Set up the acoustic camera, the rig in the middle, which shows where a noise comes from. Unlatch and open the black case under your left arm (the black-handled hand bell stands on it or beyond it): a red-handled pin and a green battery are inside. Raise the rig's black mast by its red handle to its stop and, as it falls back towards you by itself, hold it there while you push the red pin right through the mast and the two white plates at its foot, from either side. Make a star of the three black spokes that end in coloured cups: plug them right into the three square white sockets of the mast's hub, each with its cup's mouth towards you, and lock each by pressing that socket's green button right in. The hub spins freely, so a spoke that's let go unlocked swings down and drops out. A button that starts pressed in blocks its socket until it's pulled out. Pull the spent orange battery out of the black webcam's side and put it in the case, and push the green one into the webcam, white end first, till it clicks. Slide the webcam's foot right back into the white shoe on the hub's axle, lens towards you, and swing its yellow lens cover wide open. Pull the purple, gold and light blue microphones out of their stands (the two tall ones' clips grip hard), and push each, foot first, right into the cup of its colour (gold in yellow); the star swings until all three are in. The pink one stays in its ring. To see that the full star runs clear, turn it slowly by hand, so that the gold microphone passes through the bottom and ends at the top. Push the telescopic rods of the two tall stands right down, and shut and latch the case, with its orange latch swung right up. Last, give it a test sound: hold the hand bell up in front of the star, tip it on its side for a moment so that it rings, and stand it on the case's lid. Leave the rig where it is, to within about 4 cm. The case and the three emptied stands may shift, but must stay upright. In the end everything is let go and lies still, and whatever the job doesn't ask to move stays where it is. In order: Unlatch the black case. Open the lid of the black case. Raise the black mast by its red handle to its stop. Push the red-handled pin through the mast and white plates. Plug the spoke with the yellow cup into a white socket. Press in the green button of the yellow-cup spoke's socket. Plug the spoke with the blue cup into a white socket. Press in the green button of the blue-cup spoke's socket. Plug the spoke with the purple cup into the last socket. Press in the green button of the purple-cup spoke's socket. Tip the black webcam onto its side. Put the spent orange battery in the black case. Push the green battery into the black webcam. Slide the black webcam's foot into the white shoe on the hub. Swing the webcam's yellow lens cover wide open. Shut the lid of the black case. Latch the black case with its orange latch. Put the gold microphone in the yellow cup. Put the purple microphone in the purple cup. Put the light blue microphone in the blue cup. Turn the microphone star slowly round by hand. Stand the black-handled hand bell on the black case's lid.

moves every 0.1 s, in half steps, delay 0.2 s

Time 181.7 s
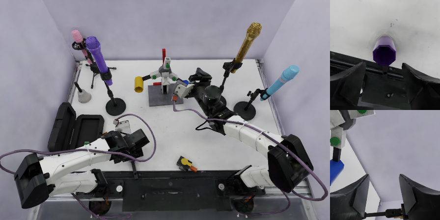C559 R531666399458504591535408520055 L460719327487591540595500531069

L509524514
L508522512
L506522510
L505522509
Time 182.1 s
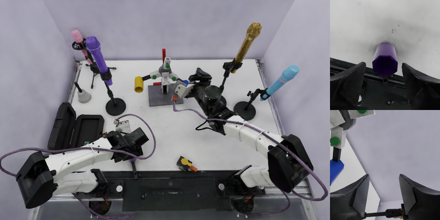C559 R531666399458504591535408520055 L460723329487591540595500531069

L505522509
L505518506
L507510505
L507506502
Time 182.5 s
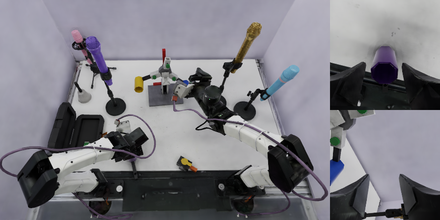C559 R531666399458504591535408520055 L460726331488591540595500531069

L506504500
L504504499
L504504499
L502504499
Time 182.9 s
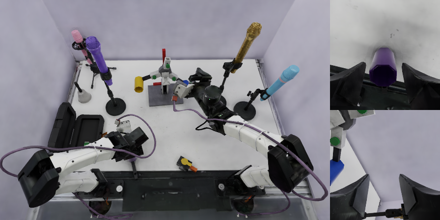C559 R531666399458504591535408520055 L460726331488591540595499530069

hold
hold
hold
hold
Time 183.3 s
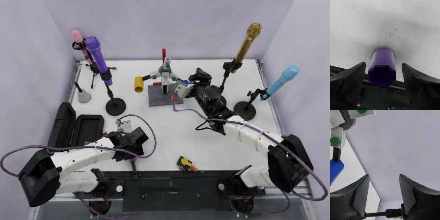C559 R531666399458504591535408520055 L461726331489591539596499529069

hold
R500500500500500500460 L500500500500498500460
R500500500500500500460 L500500500500498500460
R500500500500500500460 L500500500500498500460
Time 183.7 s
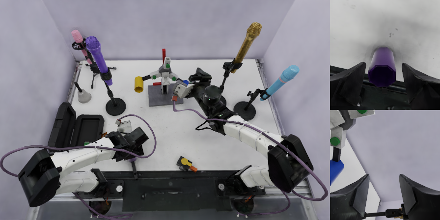C559 R531666399458504591535408520045 L461726331489591539596499529059

R500500500500500500483 L500500500500498500460
R500500500500500500489 L500500500500498500460
L500500500500498500460
hold
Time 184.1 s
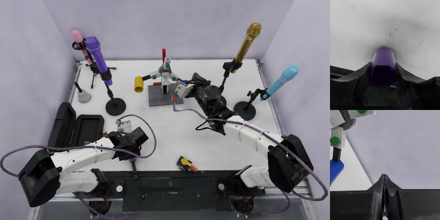C559 R531666399458504591535408520000 L461726331489591539596499529041

hold
R498502510494498515500 L500470500
R494504521489496530500 L500442500
R490504519485494541500 L506416516507500502490
R487508516482494544500 L514400535517502501490
R485516507480492541500 L513402544523504502490
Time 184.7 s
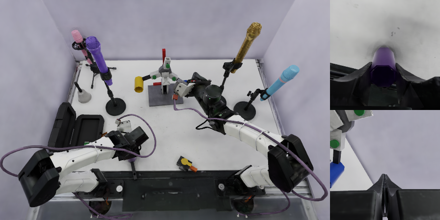C559 R531664400457501590542412521000 L461723331488592538596501529041

R484516503481492540500 L505408553528506508490
R487516503481492540500 L505410561532508513490
R487516503481494540500 L508408569534510516490
R490516503483494530500 L504426557529508515490
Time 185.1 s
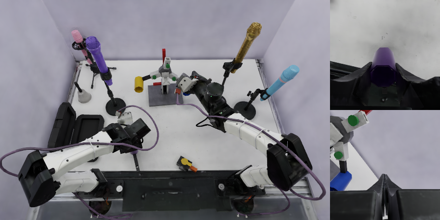C559 R529664400455500589557423528000 L464711337489588547596497528041

R488516502483494530500 L505428559530508517490
R488516502483494530500 L505424561533508517490
R488516502482494534500 L511410572537510516490
R491516502485496529500 L509420560533508514490
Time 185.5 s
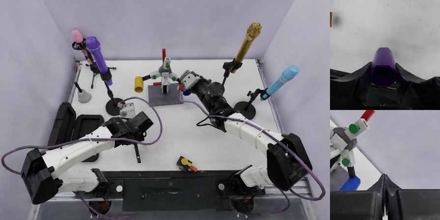C559 R527664400453498588566433534000 L466703345486582556597498526041

R491516502485496529500 L512418563534508513490
R491518502485496531500 L514414566536508512490
R490520503482494534500 L519402578542510512490
R491522502484496527500 L518412568536508509490
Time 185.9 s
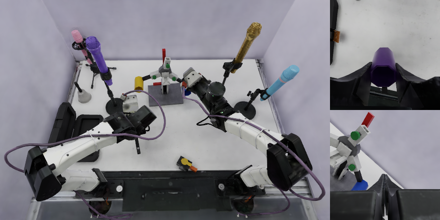C559 R526663399452496587574445538000 L468695352484575565598502522041

R491526502482496528500 L521408568539508509490
R490528501482494528500 L521406571539506509490
R488530502480494532500 L525396579543506511490
R491532502482494525500 L520406567538504507490
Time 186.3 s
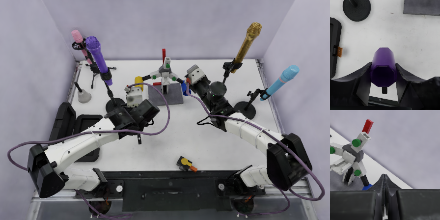C559 R525662399451493587580457542000 L471687359485566574598504517041

R491536502479494525500 L521402566539504506490
R492538499478494527500 L524398566541504508490
R492538499476494531500 L529386572543504508490
R493540501479496525500 L526398562539502506490
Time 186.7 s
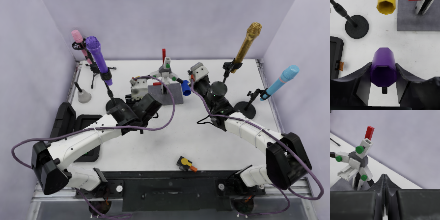C559 R524661399450490586584470545000 L475679367486556582599506513041

R493542501479496525500 L526394559541502505490
R492544499478494527500 L526392559542502506490
R493546498478494529500 L533380567545504507490
R496548498480494522500 L528392555539502503490
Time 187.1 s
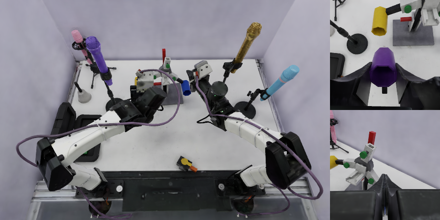C559 R523660399450487586586484548000 L479671374486545588599509511041

R494550500478494524500 L528388555541502502490
R493550498477494525500 L526384556541502502490
R492550496475494529500 L532374562544504502490
R495552497477496522500 L525386552538502499490
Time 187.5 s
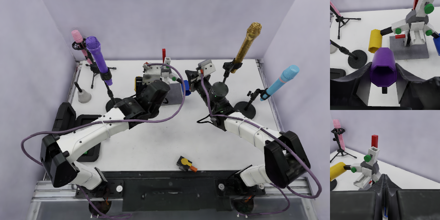C559 R522659398450484585586498550000 L484663382489533594599513508041

R494550500478494524500 L524382550540502501490
R493550498477494525500 L524378550543502501490
R493550498475494529500 L531368558545502501490
R494550500477496522500 L522382547540502498490
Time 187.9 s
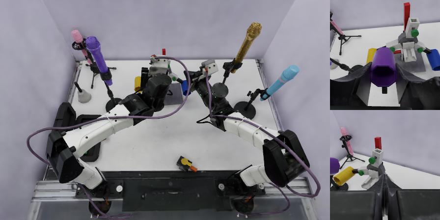C559 R520659398450482585584512552000 L489654389491520598598517505041

R494548500478496524500 L522380544540502498490
R494548500477494525500 L522374544540504498490
R492550499476494528500 L530364551546506498490
R494550500478496524500 L526380541539506496490
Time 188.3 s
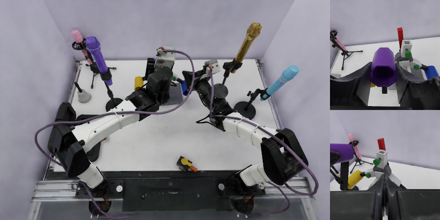C559 R519659398450481585580526553000 L493646397492507599598520506041

R493548501478496524500 L535390538537508497490
R493546501478496527500 L546392539538510499490
R491546502476494531500 L558386548541512499490
R493548501480496522500 L544402534536510499490
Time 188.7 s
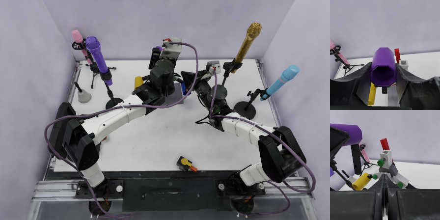C559 R518659398451479584575539554000 L498637404493495600597522508041

R491548502477496525500 L548422532530510498490
R488544502476496528500 L553434531529510497490
R488544505475496529500 L558434535529508494490
R485544507473496536500 L540462532525508495490
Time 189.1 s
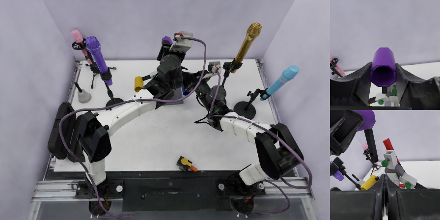C559 R517659398451477584567552553000 L506633411496487599597524507041

R482540507471494543500 L518482524520508496490
R485536504476496533500 L501476510516506494490
R480530504476494536500 L495472504513506494490
R480524504475494542500 L499470498512506495490
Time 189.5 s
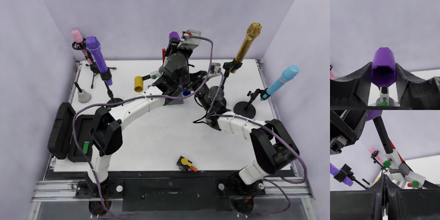C559 R515661400454476585555568549000 L511635417497481598597523507041

R474522506473494549500 L505470496512506495490
R471522509471492553500 L505470496512506495490
R472514510473494554500 L505470496510506497490
R473504512475494558500 L505474496509506498490
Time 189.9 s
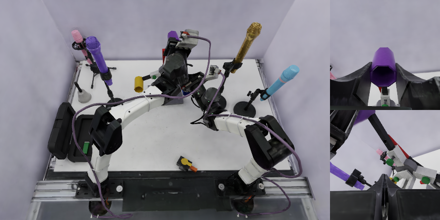C559 R512663400456476587539582542000 L511634417497480598597522508041

R481502508481496542500 L502480496507504499490
R482504507482496541500 L499484496
R485508507483496538500 L497488497
R484508509483496535500 L497494497
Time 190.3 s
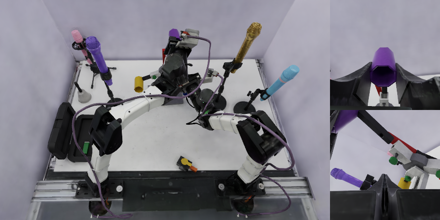C559 R510662401459475588519592535000 L512632417499477597598521506041

R481514508481496537500 L496496498
R478514508480496538500 L496496498
R480512507481496537500 L496496498
R485514507485496526500 L496496498
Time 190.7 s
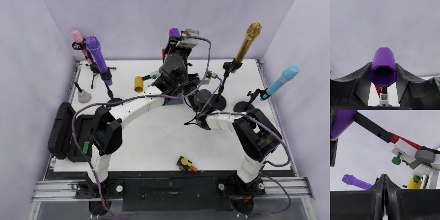C559 R508662402462473589502595530000 L512632417499476597597521506041

R492516506489498515500 L496496498
R497516505492500506500 L496496498
R495518504494500502500 L497496497
R495518504 L497496497
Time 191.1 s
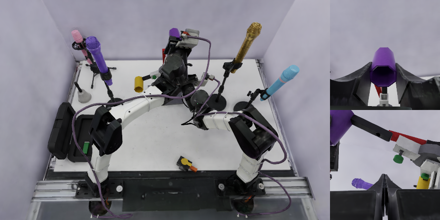C559 R506661403463473589491596526000 L512632417499476597597522506041

R494520502 L497496497
R494518502 L497496497
R494516502 L497496497
R496510501 L497496497
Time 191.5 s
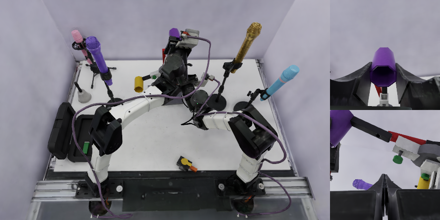C559 R506662403464474589491597524000 L512632417499476597597522506041

R497504500 L497496497
L497496497
L497494497
L499494498
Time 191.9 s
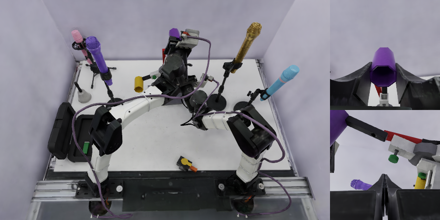C559 R506663403464475590491597524000 L512632417499476597597522506041

L499494498
L499496498
L499496498
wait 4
L497504497
L496508495
L494514492
L495512494
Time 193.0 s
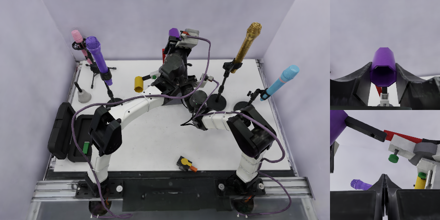C559 R506663403464475590491597524000 L511632417499477597597522506041

L499506496
L500500497
hold
hold
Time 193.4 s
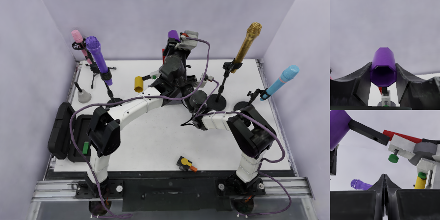C559 R506664403463475590491597523000 L511633416500478597597523506041

L502502499
L503506497502500499490
L503508497
L503510497
L502514499
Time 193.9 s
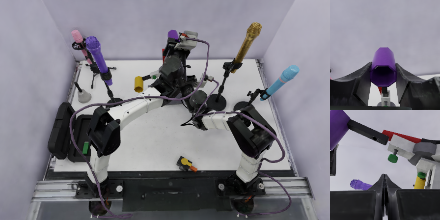C559 R506664403463475590491597523000 L510633416499477597597522506041

L500516497
L499514496
L499516496
L497522497
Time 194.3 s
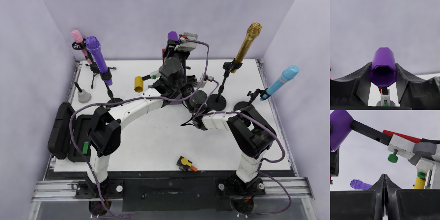C559 R506664403463475590491597523000 L510635416499476597597522506041

L499524498
L503524500
L506520500
L504514502
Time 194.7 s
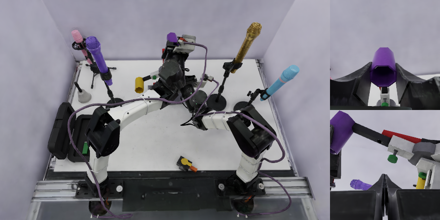C559 R506664403463475590491597523000 L509636415499476597598521506041

L504512502
L504512502
L504512502
L504512502
L503512503
L503508503
L503506503
